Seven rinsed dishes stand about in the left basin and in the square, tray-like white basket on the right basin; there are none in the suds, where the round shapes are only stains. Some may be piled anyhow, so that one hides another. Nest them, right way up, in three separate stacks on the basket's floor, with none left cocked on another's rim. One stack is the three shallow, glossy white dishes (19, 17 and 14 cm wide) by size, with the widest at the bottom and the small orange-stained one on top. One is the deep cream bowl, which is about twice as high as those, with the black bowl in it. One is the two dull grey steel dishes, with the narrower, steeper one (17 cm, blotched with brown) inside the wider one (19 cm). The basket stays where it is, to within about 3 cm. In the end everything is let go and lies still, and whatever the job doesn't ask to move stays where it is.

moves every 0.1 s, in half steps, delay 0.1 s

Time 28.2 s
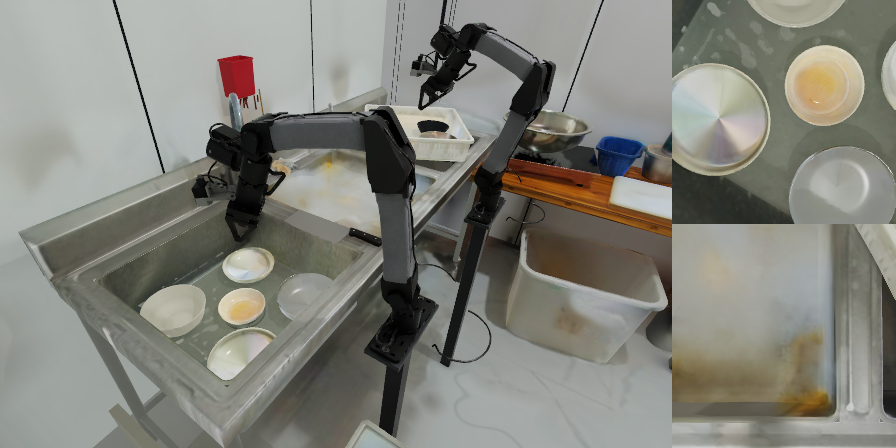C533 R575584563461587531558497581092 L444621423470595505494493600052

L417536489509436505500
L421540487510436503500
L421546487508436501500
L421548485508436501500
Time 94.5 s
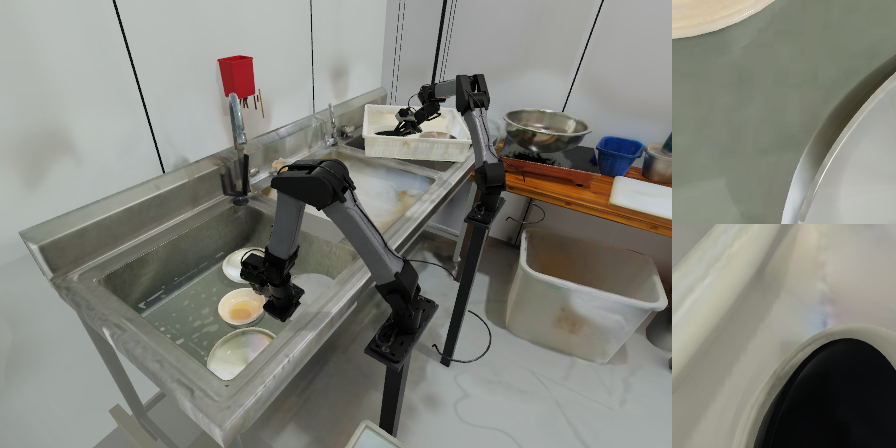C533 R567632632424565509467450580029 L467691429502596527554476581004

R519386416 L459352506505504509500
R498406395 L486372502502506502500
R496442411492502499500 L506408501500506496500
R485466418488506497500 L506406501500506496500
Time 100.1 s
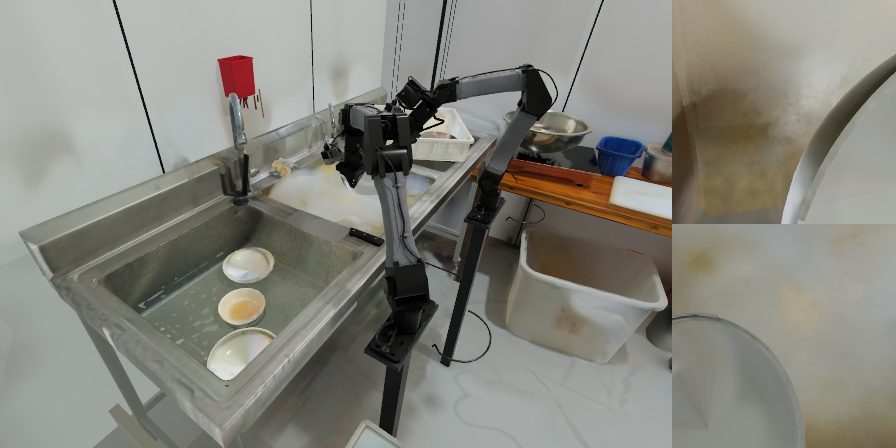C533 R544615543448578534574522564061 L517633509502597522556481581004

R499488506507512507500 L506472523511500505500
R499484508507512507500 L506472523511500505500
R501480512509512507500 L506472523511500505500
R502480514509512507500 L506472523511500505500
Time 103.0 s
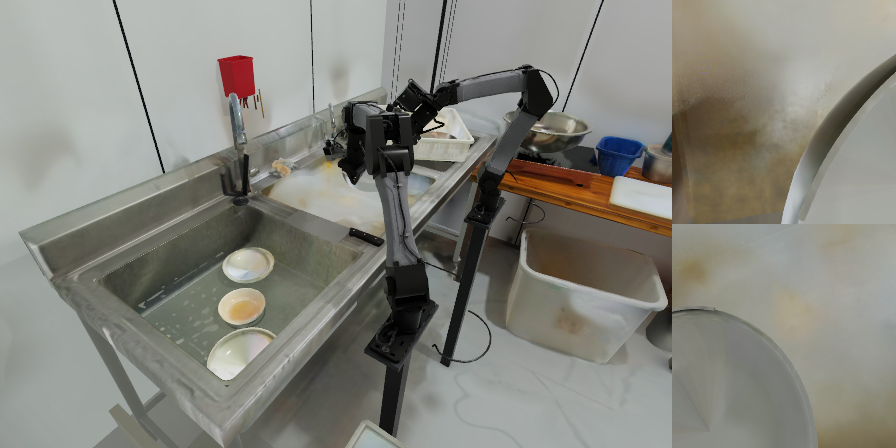C533 R544614544448576538576521561061 L518632512499597526556479580004

R498492502 L500490502
R498496502 L500490500
R498496502 L500490500
R498496502 L500490500
R498496502 L500490500
R498496502 L502492500
R498496502 L500492500
R498496502 L500490500
R498496502 L500492500
R498496502 L502490500
R498496502 L500492500
R495520506 L500494500
R493542509 L500498500
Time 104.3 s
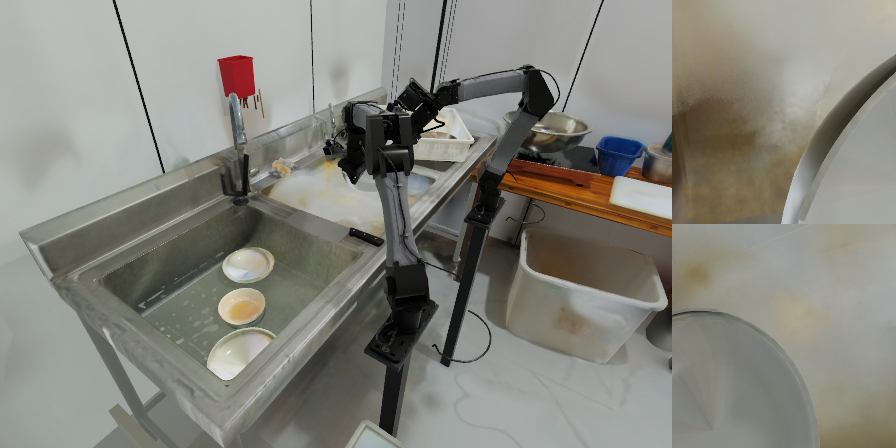C533 R543614544447575539576522561061 L518632512499596526556479580004

R491562509
R495574508
R493568509 L500498496
R491562509 L500498496
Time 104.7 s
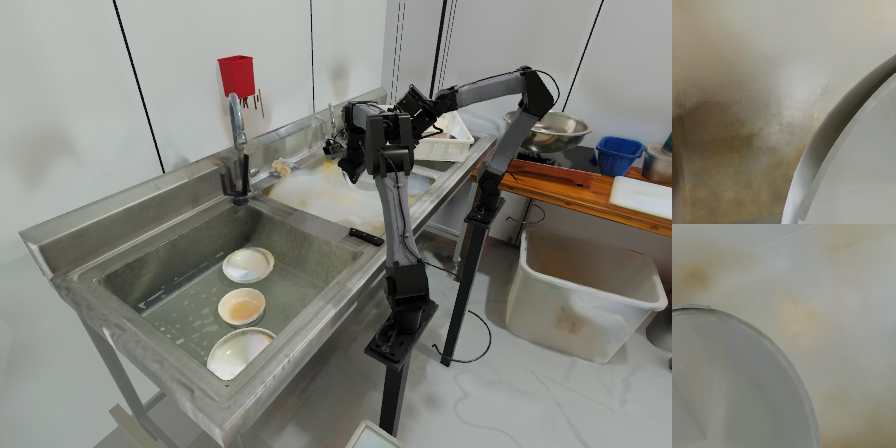C533 R542620545446574540576524561061 L517631513499596527557478579004

R493552507 L503498494
R496548504499498494500 L503498494
R498546502499496494500 L501498494
R500552502499496492500 L501498494
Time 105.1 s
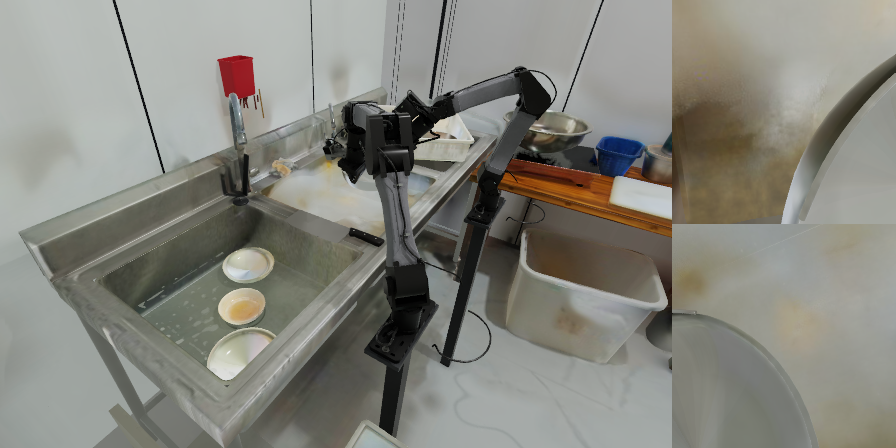C533 R541623546444573540576525560061 L517631513499596527557478579004

R502554500499496492500 L501498494
R502552500497496490500 L503500494
R504548500497496490500 L501498494
R504546502497496490500 L501498494
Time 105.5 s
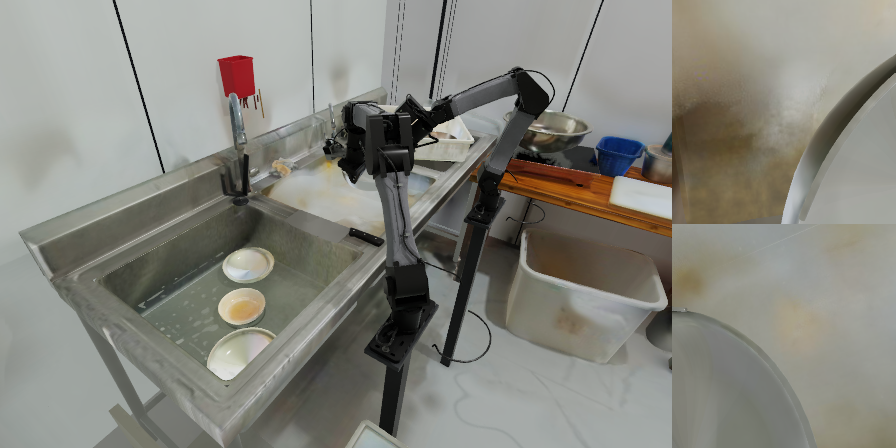C533 R540626546444573540576525560061 L517631513499596528557478579004

R506544501497496490494 L501498494
R506542499497496490494 L503498494
R506540497497494490489 L503498494
R509538495497494490489 L501498494
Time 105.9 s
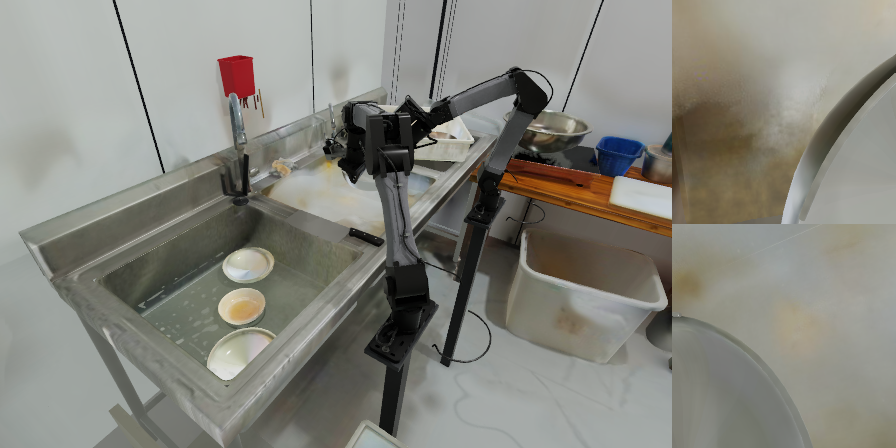C533 R540626547444572541576525560052 L517631513499596528557478579004

R509540495497494490489 L501498494
R511540495497494488489 L501500494
R509538495497494488489 L503498494
R509538495497494488489 L501500494
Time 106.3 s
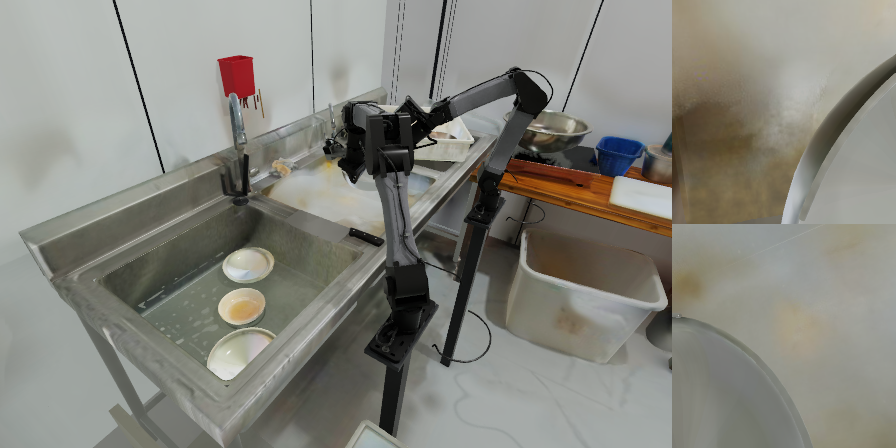C533 R540626547444572541576525560035 L517631513499596528557478579004

R509536495497494488489 L501498494
R509538495497494488489 L501498494
R509538495497494488489 L503498494
R509538493497494490489 L503498494
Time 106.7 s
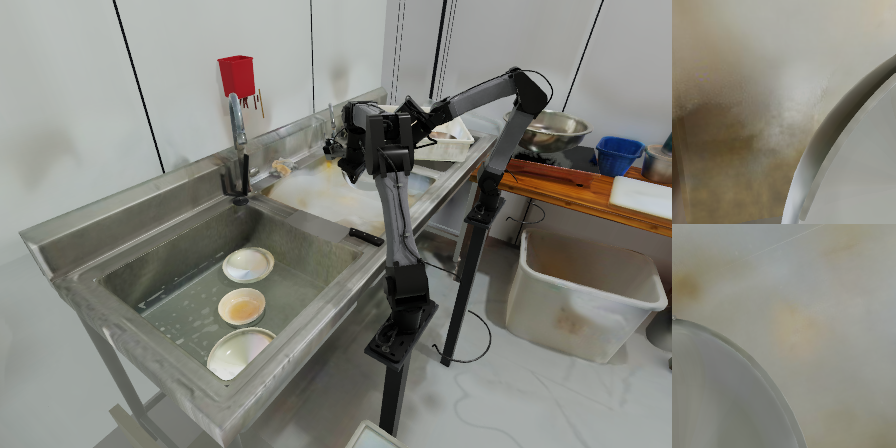C533 R540627547445572542577525559019 L517631513498596527556478580004

R507536489495492489490 L503500494
R505536489495492489492 L503498494
R503532488495492491494 L502496496
R503532488495492489495 L502494498
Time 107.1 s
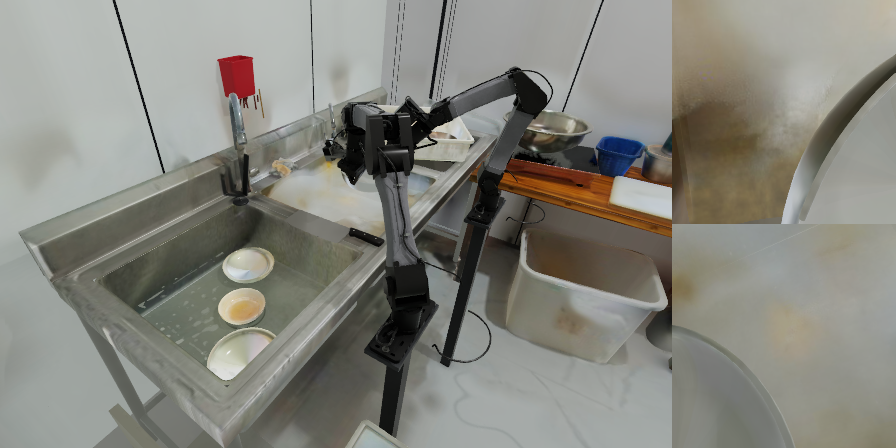C533 R540627548445572542577524559001 L517632512499596527556479580004

R503532488495492491500 L502494498
R503532488495492491500 L502494498
R503532488495492491500 L500494498
R504532486495492489500 L500494498
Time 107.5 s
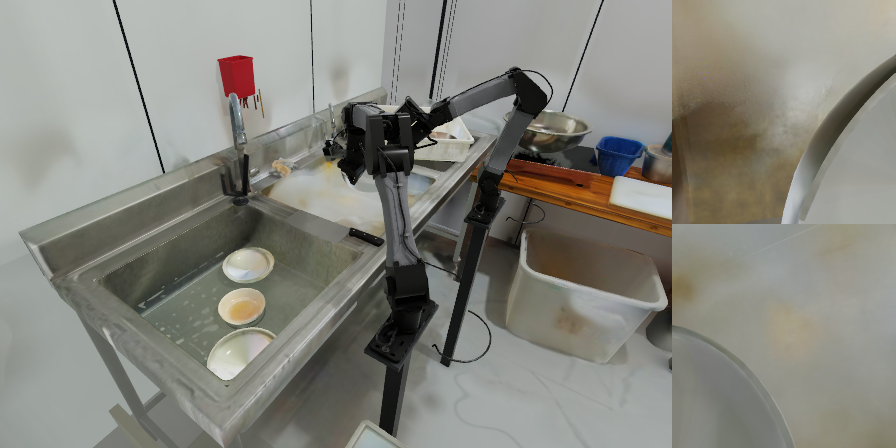C533 R540627548445572542577524559000 L517632512499596526556479580004

R503532488497492490504 L502492498
R505530489497492492500 L502492498
R505528491497494492500 L502492498
R505528491497494492500 L502490500
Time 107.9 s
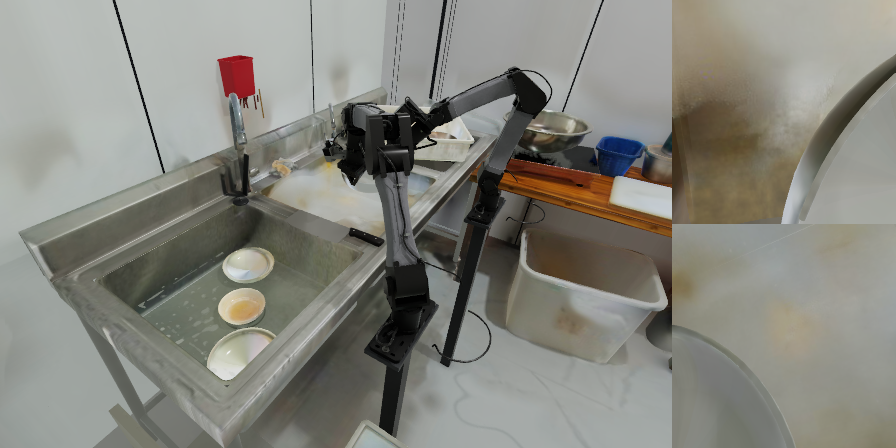C533 R540628548446573542577524559000 L517633512499597526556479580004

R505526492497494492500 L502488500
R505526492497494492500 L502488500
R505526492497494492500 L502488500
R505526491497494492500 L502488500
R505526491497494492500 L500488500
R505526491497494492500 L500488500
R505526492497494492500 L502488500
R505526492497494492500 L502488500
R505524492499494492500 L502488500
R507522493499496494500 L502488500
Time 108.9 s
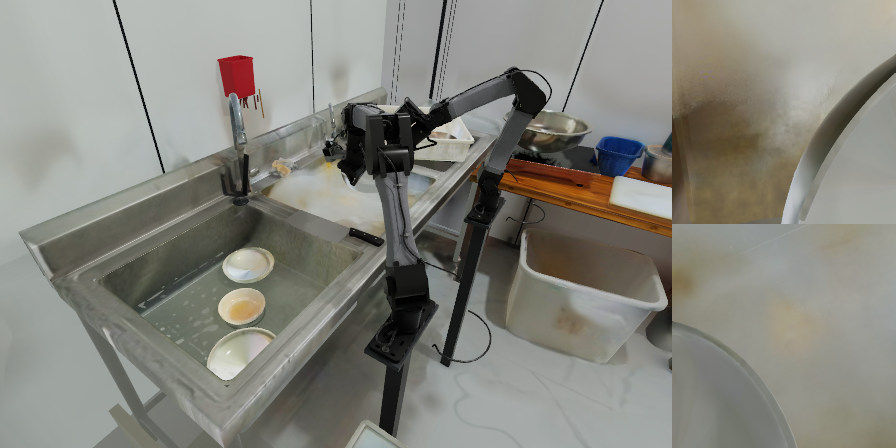C533 R540628547446573541577524560000 L517633512499597526556479580004

R507522493499496494500 L502488500
R507522495497496494500 L502490500
R509522493497496492500 L502490500
R509522493497496492500 L502490500
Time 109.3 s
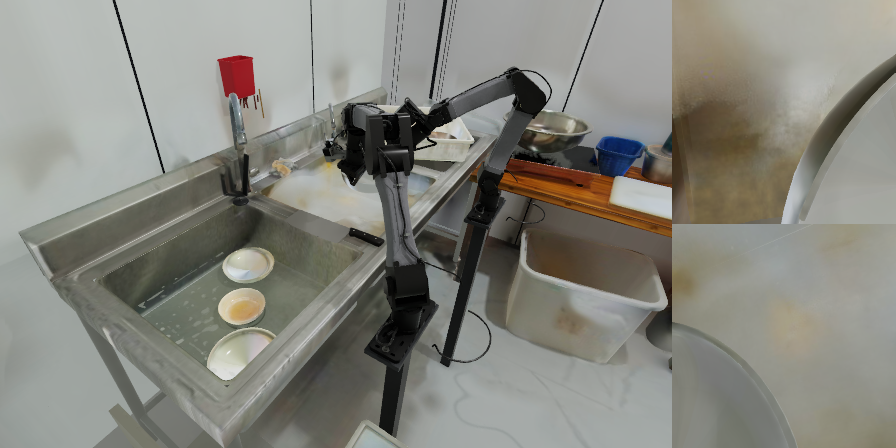C533 R540628547445573541576524560000 L517633512498596526556479580004

R507522493497496492500 L502490500
R507522493497496492500 L502490500
R507522493497496492500 L502490500
R507522493497496492500 L502490500
R509522493497496492500 L502490500
R509522493497496492500 L502492500
R509520493497496492500 L502492500
R509520493497498494500 L502492502
R509520493497498494500 L502492502
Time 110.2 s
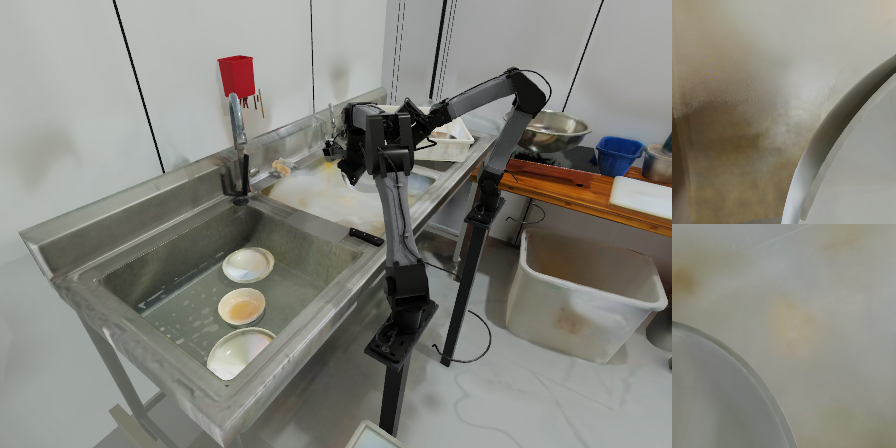C533 R540628547445573541576524561000 L517632511498597526556479580004

R509520493497498494500 L502492502
R509520495497498494500 L502492502
R509520495497498494500 L502492502
R509520495497498494500 L502492502
R509520493497498494540 L502492502
R509520493497498494540 L502492502
R509518495499498492522 L502492502
R506508499
R504500500 L500514502
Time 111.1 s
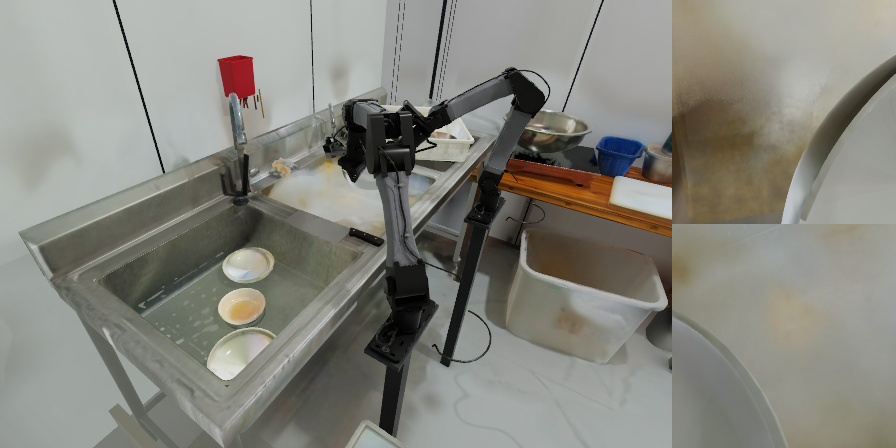C533 R540631546446575539576523561039 L517629512499596529556477579004

R504500500 L498520502
R504506498 L498520502
R504512498 L498520502
R504518500 L498520502
R502518502 L498520502
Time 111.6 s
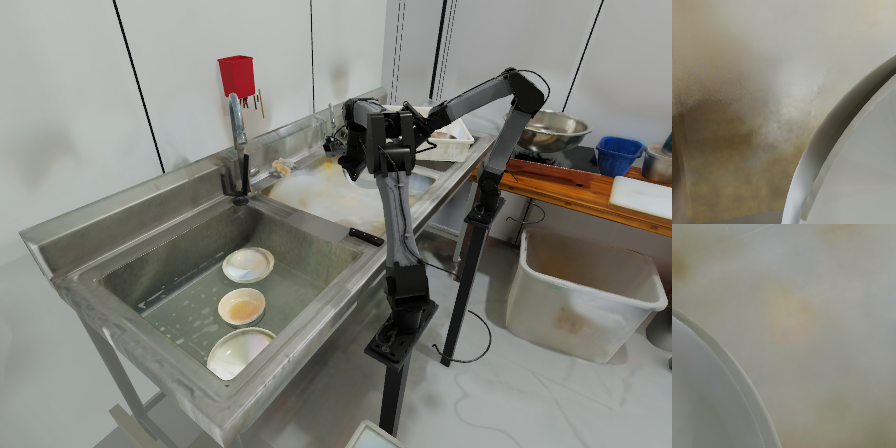C533 R541633546448576539576521561039 L518629512499596529556477579004

R498514502 L498520502
R494508503 L498520502
R494504503 L498520502
R496502504 L498520502
